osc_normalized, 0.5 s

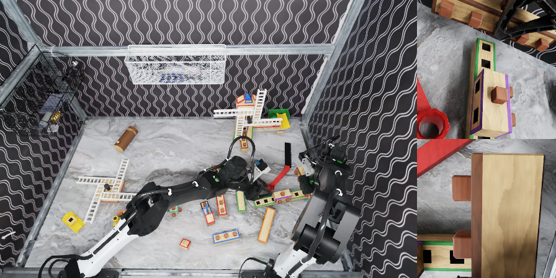R 316 -475 87, 29 -2 -96, 20 -98 9, 43. L 305 -319 78, -3 -92 -40, -90 -15 42, 46. Camera -101 -108 914, 62 1 -79, 1 -100 -1

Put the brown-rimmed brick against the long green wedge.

[0.001, 0.002, -0.006, 0.000, 0.000, 0.000, 1.00, 0.000, 0.000, 0.000, 0.000, 0.000, 0.000, 0.04]
